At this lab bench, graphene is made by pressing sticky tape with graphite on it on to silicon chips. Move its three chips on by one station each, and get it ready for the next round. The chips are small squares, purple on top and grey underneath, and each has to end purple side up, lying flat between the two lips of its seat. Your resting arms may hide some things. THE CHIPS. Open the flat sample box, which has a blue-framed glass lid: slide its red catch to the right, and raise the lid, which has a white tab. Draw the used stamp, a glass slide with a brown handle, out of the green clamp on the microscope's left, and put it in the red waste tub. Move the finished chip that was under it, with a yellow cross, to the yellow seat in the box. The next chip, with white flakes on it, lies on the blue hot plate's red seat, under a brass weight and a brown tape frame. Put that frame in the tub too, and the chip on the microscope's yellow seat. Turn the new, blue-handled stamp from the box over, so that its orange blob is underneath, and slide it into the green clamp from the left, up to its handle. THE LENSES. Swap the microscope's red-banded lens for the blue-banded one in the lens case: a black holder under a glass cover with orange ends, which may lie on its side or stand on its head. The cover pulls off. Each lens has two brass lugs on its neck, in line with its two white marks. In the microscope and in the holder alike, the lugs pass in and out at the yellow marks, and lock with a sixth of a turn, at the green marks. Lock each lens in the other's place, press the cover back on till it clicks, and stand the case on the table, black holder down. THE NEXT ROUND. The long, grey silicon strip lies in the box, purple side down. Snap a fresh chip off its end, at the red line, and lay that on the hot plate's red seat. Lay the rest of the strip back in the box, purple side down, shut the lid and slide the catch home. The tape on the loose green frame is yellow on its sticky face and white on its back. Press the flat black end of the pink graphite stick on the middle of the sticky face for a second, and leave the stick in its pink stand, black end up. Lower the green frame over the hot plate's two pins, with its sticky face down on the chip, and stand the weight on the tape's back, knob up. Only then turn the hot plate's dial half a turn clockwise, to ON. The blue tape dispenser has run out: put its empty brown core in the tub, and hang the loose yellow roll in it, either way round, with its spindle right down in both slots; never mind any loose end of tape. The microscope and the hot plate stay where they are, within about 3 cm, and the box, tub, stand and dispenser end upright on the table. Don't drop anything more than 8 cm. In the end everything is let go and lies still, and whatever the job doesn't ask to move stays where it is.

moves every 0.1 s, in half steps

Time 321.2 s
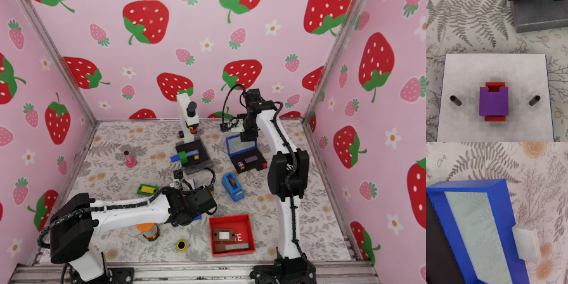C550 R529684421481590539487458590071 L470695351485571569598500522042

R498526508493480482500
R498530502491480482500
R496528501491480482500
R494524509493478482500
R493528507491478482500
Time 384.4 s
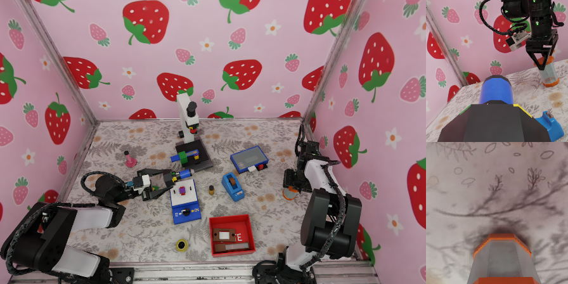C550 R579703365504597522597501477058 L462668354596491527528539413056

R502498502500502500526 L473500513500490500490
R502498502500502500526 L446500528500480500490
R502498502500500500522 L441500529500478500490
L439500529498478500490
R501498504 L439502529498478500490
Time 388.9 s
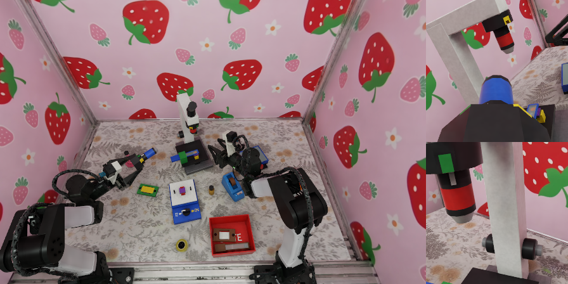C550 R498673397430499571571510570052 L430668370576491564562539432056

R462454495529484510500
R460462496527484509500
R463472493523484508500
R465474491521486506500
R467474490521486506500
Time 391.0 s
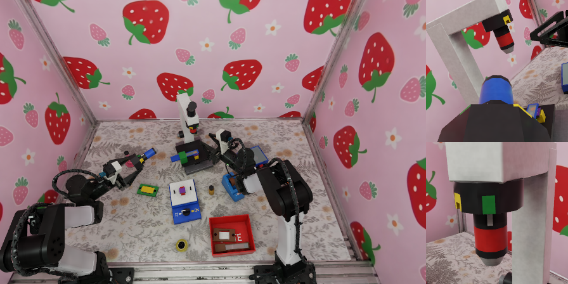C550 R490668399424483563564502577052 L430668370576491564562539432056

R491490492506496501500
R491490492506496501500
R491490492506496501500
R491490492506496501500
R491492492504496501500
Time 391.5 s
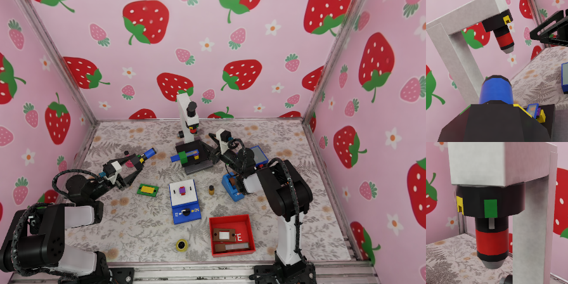C550 R490668399424482563564501577052 L430668370576491564562539432056

R493494495
R495496495
R494496497
R494496497
R494496497
R494496497
R495496495
R496498497
R496498497
R496498497
R475492512
R459488523
R459492523
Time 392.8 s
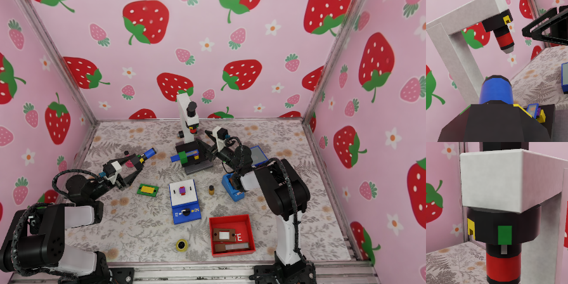C550 R485664400422479559561499579052 L430668370576491564562539432056

R467504524
R476514528493504497500
R478514532493506497500
R485516526493506497500
R488516522495506495500
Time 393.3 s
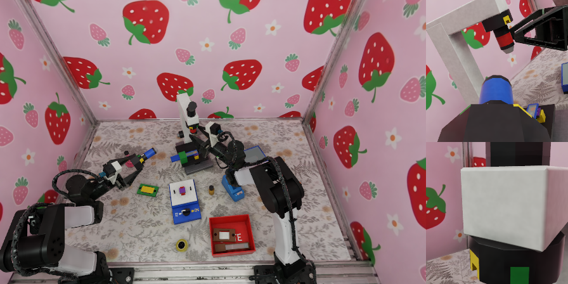C550 R480662403422478559560499580052 L430668370576491564562539432056

R490516520495506495500
R488514520494506497500
R488514518494504497500
R488514518494504497500
R490512520494504497500
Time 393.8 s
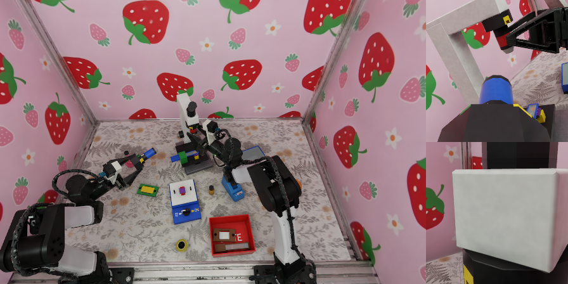C550 R477662405422479559560499580052 L430668370576491564562539432056

R490512519494506497500
R495514513494506497500
R498518510494506497500
R500518510495504495500
R502518511495504495500
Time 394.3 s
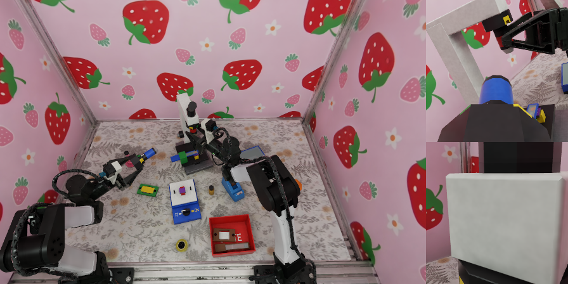C550 R476662406422479559560500580052 L430668370576491564562539432056

R502516509494504497500
R502516509496504497500
R502514509496504497500
R502514509496504497500
R502512509496504497500
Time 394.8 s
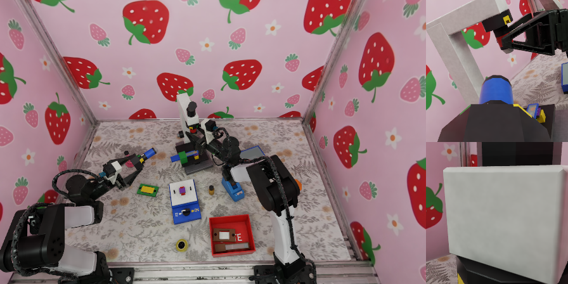C550 R476662406422480559560500580052 L430668370576491564562539432056

R502512509496504497500
R502512509496504497500
R502512509496504497500
R502512509496504497500
R503510507
R503508507
R502504502
hold
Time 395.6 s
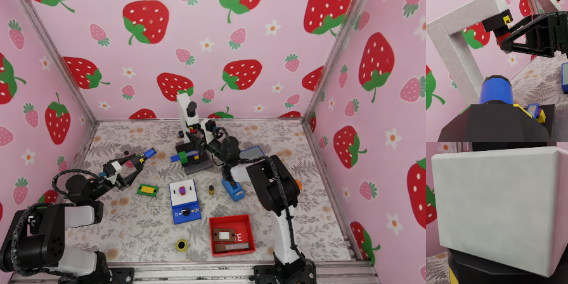C550 R476663407422481560561500579052 L430668370576491564562539432056

hold
hold
R502502502
R502504502
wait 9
R500498498500500500460
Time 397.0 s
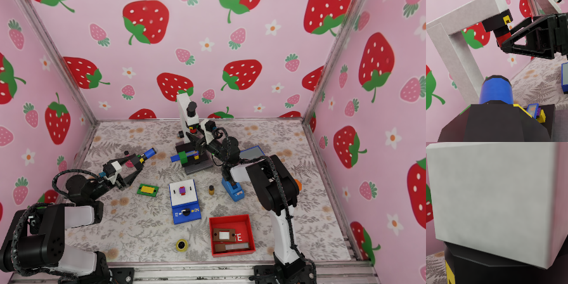C550 R476664407423482561562500579042 L430668370576491564562539432056

R500498498500500500460
R500498500500500500468
R500498500500500500475
R500498500500500500475
R500498498500500500475
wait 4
R502498500500514500490
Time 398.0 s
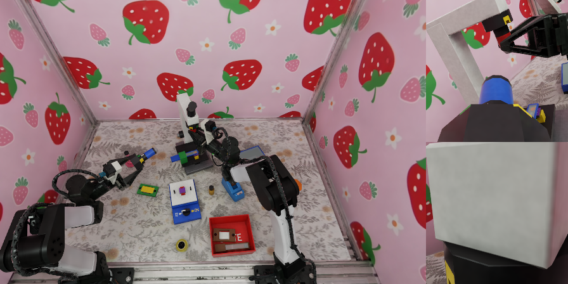C550 R476664408423482561562500578026 L430668370576491564562539432056

R504498501500528500490
R504498501500538502490
R506498501498544502490
R506498501496548501490
R506498501496548499490
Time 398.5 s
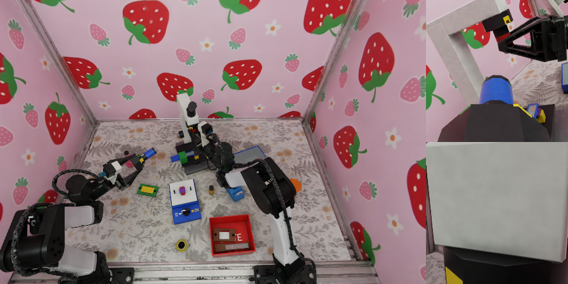C550 R476664408437479575576500565026 L430668370576491564562539432056

R506500501496548499490
R506500499496548497490
R506500499494546497490
R508500502496546497490
R508500502496546497490
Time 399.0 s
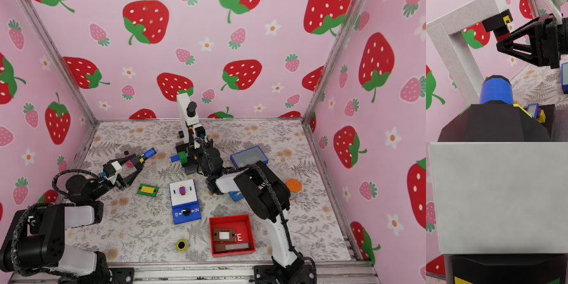C550 R477664408464481591593501537026 L430668370576491564562539432056

R506498501498546498490
R506498501500546500490
R506500499500546500490
R506500499500546500490
R506500499500546500490
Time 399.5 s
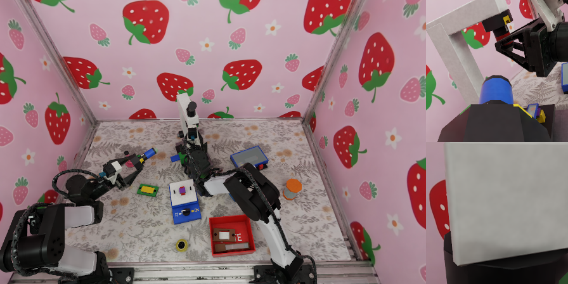C550 R478664409493481598600501507026 L430668370576491564562539432056

R507498497500546498490
R505498497498544498490
R505498497498530498490
R503498496498516498490
R500498498500506498490
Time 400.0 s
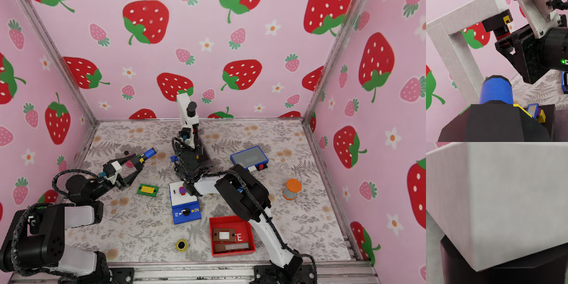C550 R479664409514482597599500486026 L430668370576491564562539432056

hold
R496498499
R496498497
R496498497
R494498497
R496496499
R496496499
R496498499
R496496499
R494498499
R494496499
R496496499
R496496499
R494496497
R494496497
R494496499
R496496499
R496496499
R494496499
R494498499
R496496499
R494496499
R494496499
R494496499
R496496499
R494496499
R494496497
R496496497
R496496497
R496496497
R496496499
R496502497
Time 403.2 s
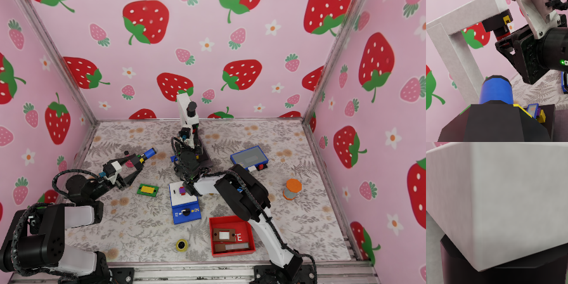C550 R479664409515482597599499485026 L430668370576491564562539432056

R496508497
R496514499
R496520499
R496522497
R498522498
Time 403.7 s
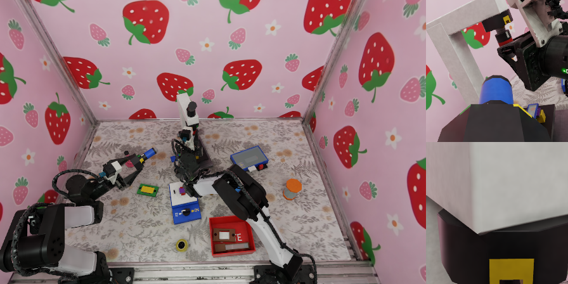C550 R479667409515482597599499484026 L430668370576491564562539432056

R498516498
R498518498
R496520497
R496524497
R498522498
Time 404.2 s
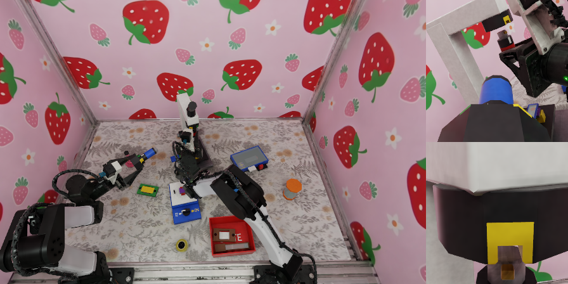C550 R479670409516481597599500484026 L430668370576491564562539432056

R498516498
R498510498
R499508496
R498510498
R498510498
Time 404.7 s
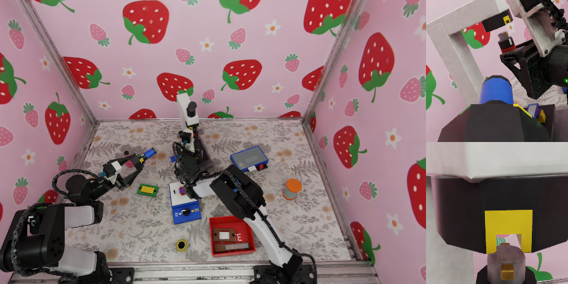C550 R479670409516481597599501484026 L430668370576491564562539432056

R498510498
R498510498
R496510497
R496510497
R498510498
R498510498
R498510498
R496510497
R498510498
R498510498
R496510497
R496510497
R496508497
R496508497
R496508497
R496508497
R498508498
R498508498
R496504499
R496502499
R496500499
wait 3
R493512484
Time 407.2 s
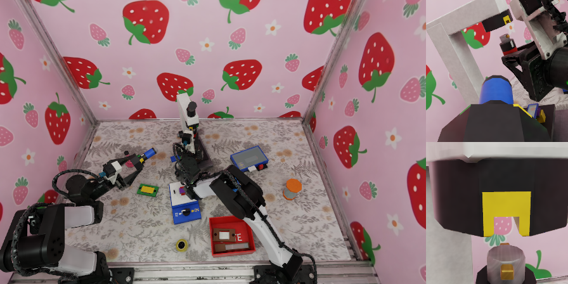C550 R479671408516481597599500484026 L430668370576491564562539432056

R491524472
R490530447
R493528431
R514520427492502500490
R533514433485504503490
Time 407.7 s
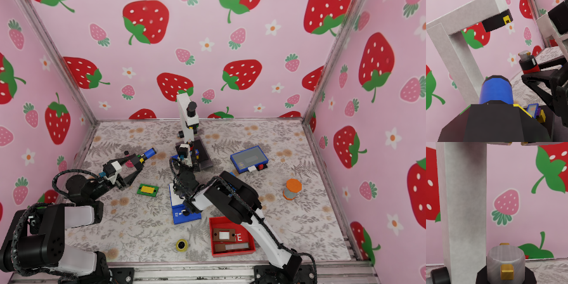C550 R476681397510485598599494489026 L430668370576491564562539432056

R565504449474506507490
R582482465468506516490
R569472481474506517490
R567492478469504514490
R576522478460502509490
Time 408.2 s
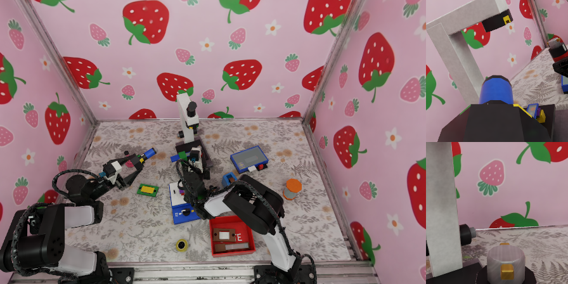C550 R487681388510503599599497490026 L430668370576491564562539432056

R569532481463502503490
R571526479462502505490
R572528473458500504490
R566528474465500503490
R573524471462500505490
